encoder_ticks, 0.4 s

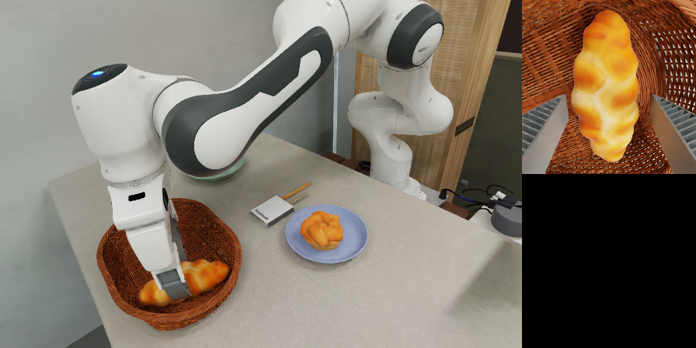R joints 29 25 -37 -88 15 109 -122, 667 -12 52, -1 0 -100, 38 93 -1, 86. Camera 745 412 514, -47 -69 -56, -78 62 -11
2379,2336,1630,1044,2222,3283,656,86

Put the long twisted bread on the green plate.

2379,2335,1637,1002,2227,3326,650,87
